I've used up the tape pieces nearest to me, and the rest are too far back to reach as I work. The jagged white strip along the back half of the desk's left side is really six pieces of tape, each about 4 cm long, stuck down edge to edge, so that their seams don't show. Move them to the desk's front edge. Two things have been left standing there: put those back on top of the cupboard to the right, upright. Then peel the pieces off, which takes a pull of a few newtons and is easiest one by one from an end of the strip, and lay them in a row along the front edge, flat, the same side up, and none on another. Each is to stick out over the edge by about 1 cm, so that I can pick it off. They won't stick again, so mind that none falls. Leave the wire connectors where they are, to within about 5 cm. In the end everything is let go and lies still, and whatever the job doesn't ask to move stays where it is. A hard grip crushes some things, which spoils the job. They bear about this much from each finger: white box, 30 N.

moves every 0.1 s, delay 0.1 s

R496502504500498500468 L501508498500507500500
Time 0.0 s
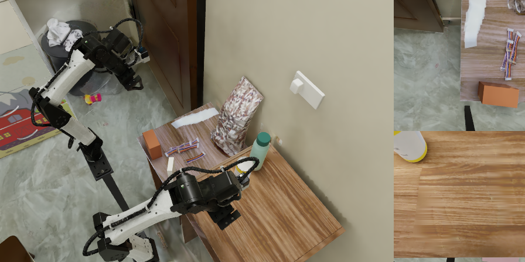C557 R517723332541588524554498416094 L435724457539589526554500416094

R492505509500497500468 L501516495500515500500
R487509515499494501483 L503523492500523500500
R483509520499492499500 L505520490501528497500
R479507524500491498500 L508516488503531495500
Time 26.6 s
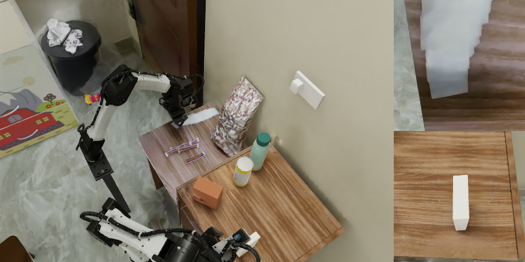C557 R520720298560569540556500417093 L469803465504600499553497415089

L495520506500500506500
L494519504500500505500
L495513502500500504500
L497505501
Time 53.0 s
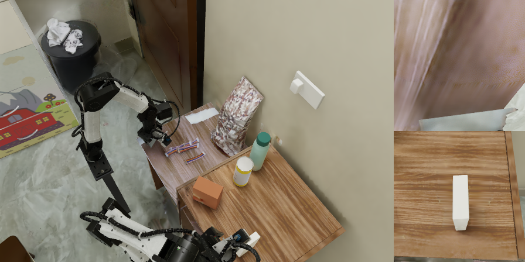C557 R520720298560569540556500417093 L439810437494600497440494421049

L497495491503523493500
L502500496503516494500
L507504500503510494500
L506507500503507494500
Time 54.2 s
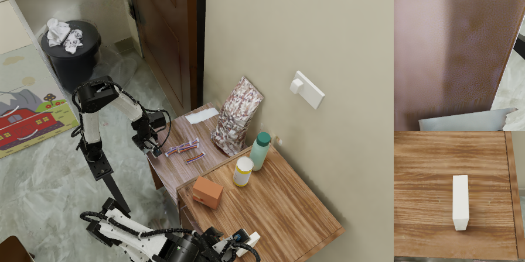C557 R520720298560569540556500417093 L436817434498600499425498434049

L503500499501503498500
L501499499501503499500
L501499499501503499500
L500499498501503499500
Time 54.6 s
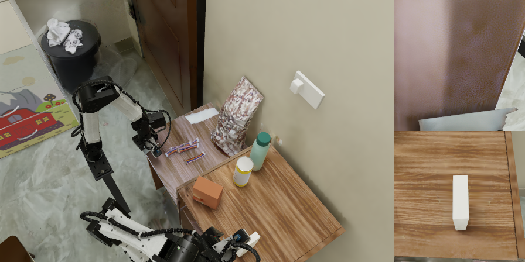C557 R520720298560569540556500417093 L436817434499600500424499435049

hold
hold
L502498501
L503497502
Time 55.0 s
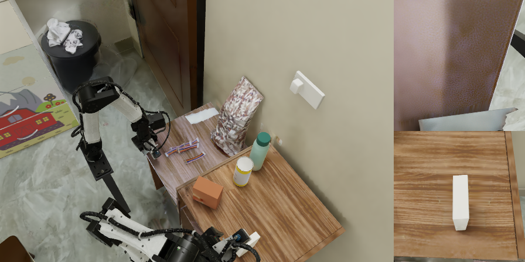C557 R520720298560569540556500417093 L436818433498600500423498436049

L502498501
L502498501
L502498501
L502497501
L502498501
L501498501
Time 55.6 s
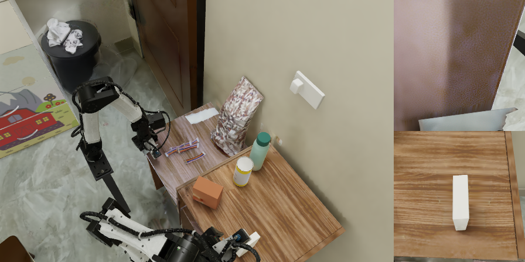C557 R520720298560569540556500417093 L436817433499600500423500436049

hold
hold
L500500500500500500530
L500500500500500500530
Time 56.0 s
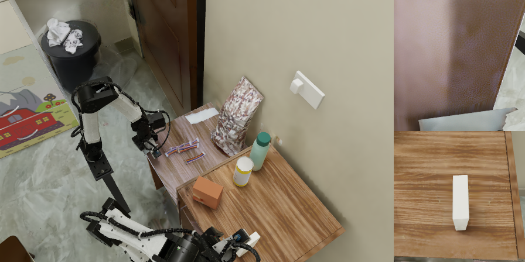C557 R520720298560569540556500417093 L436817433499600500423500436059

L500500500499500500518
hold
hold
hold
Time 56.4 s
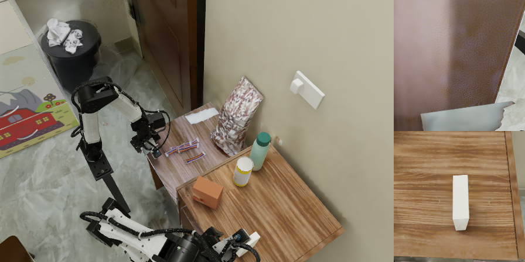C557 R520720298560569540556500417093 L436817433499600500423500437078

L500491500
L501482500
L506475504499494501500
L512471508499487501500
L518475514499480502500
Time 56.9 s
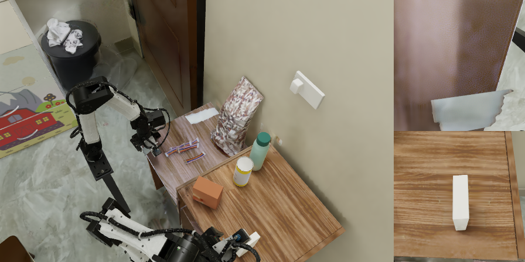C557 R520720298560569540556500417093 L439811435502600502424503436078

L519480517498473503500
L519484519497470504500
L518490520496468505500
L517497519495467507500
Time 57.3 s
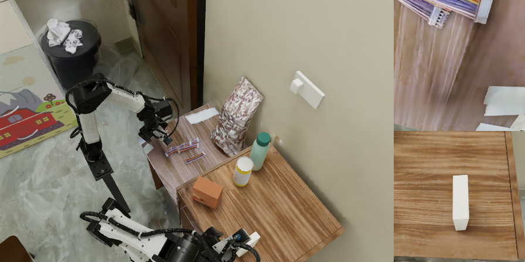C557 R520720298560569540556500417093 L449803442506600504441506420078

L517499518495467507500
L518501518496467506500
L517502517496467505500
L517504518496466505500
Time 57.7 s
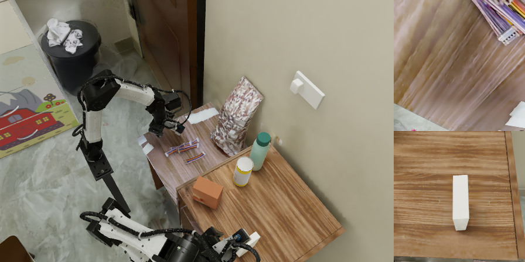C557 R520720298560569540556500417093 L459801450504600503469504405078

L518506518496466506500
L520507519496466505500
L520509520496466505500
L519510520496466505500
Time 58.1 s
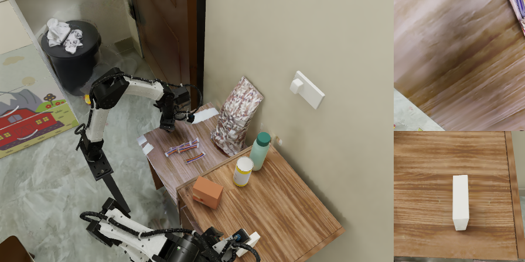C557 R520720298560569540556500417093 L467801456504600503494503400078

L520510521496466505500
L520511520496466505500
L520511520496466505500
L518514519495466505500
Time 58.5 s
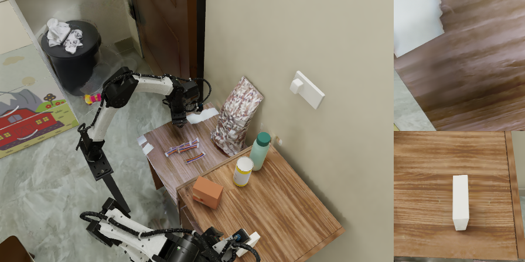C557 R520720298560569540556500417093 L476800464505600504522502403078

L516517518495466506500
L506518511495474506500
L503521508495482506500
L501522506496488506500
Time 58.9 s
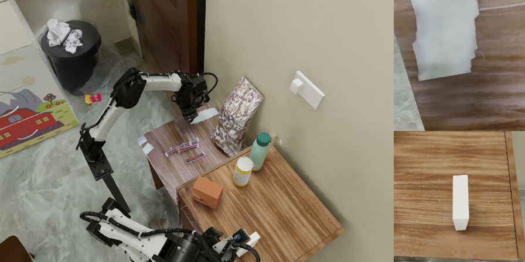C557 R520720298560569540556500417093 L482802469503600503545501410078

L506523508496492505500
L505523508497493505500
L502522506497494505500
L500521505497495505500
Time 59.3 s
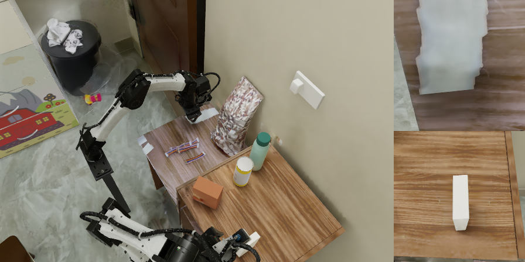C557 R520720298560569540556500417093 L487805472503600503548501412078

L499520505497495505500
L499520505497495504500
L499520505497495505500
L498520504497495505500
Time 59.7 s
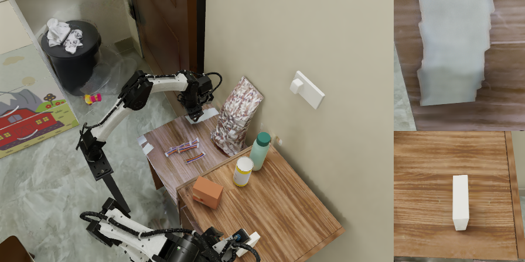C557 R520720298560569540556500417093 L488806474503600503549501413078

L497519503497496504500
L493518500497496505500
L493517500497496505500
L493517500497496505500
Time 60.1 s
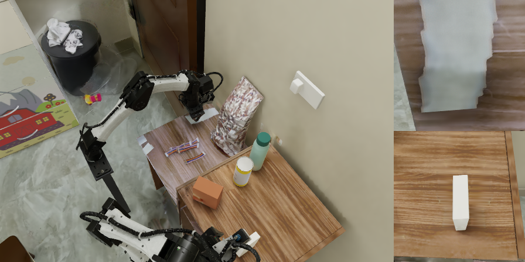C557 R520720298560569540556500417093 L489806474503600503549501413078

L493517500497496504500
L493515499497497504500
L495509499498498503500
L498503499
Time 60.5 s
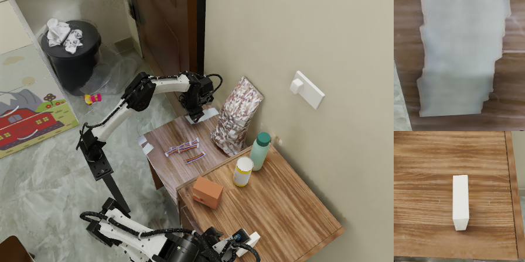C557 R520720298560569540556500417093 L487811474499600500552501414078

hold
L502498500
L502498500
L501499500
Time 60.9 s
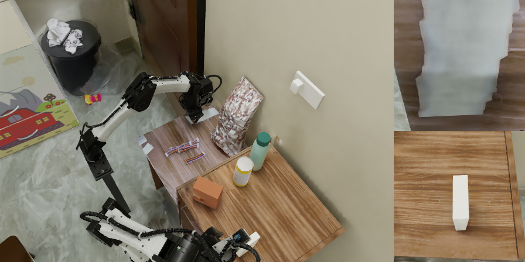C557 R520720298560569540556500417093 L487811474498600500552501415078

L501499500
hold
L502499500
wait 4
L504505504
L506511508
L505513507
L499519503
L494519501
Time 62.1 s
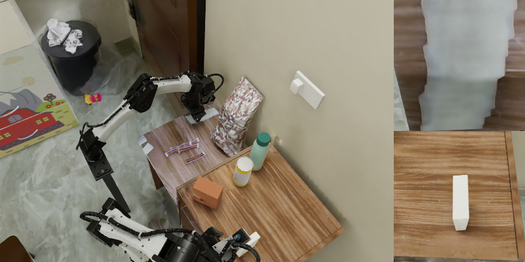C557 R520720298560569540556500417093 L490812476500600501552501415078

L496516501
L497515502
L498515502
L498516502
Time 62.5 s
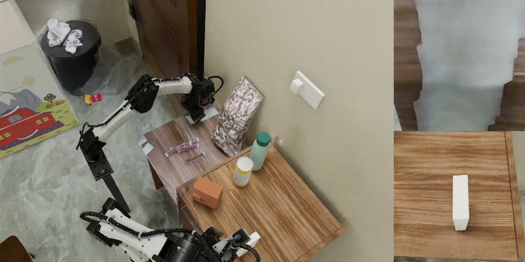C557 R520720298560569540556500417093 L489815476499600500552501415078

L499518503
L499517503
L499516503
L498514502
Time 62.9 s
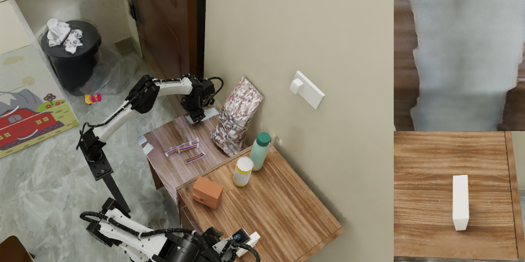C557 R520720298560569540556500417093 L489817476498600500552501415078

L498512502
L498511502
L497512502
L497512502
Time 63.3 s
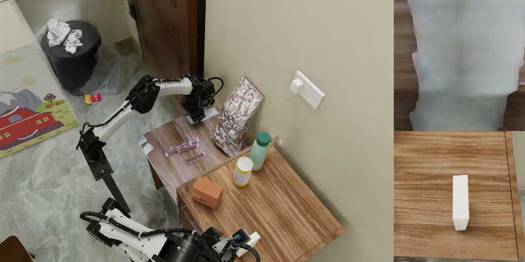C557 R520720298560569540556500417093 L490817476499600501552501415078

L497511501
L497508500
L498505499
L498505499
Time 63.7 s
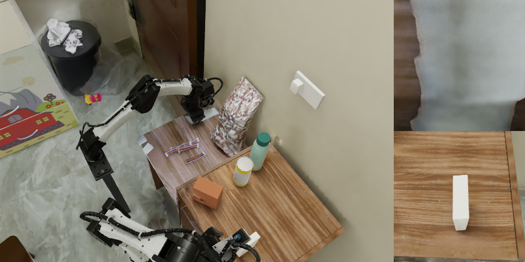C557 R520720298560569540556500417093 L489818477499600500552500415078

L497505499
L497505498
L497505498500500501494
L497505498500500501494
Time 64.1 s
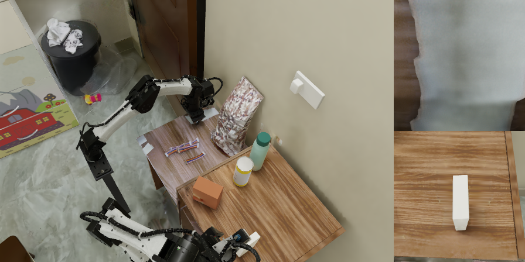C557 R520720298560569540556500417093 L489818477500600500552500415076

L497505499500500501487
L497504499500500502487
L496504499500500502487
L496504499500500502490
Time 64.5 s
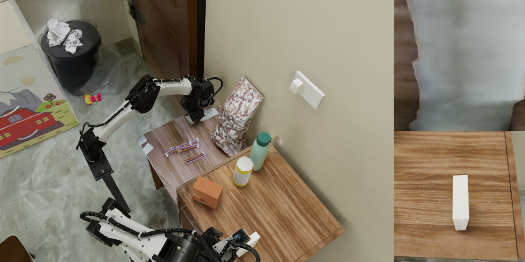C557 R520720298560569540556500417093 L490818477500600500552500415061

L496504499500500502491
L496504499500500502494
L496504499500500502504
L497499499
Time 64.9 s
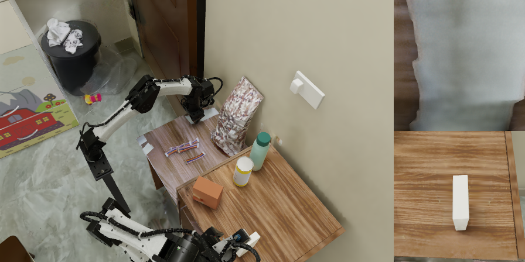C557 R520720298560569540556500417093 L490818477500600500552500415061

L497493499
L498484500
L499475501
L500464501
L501454502
L499461501
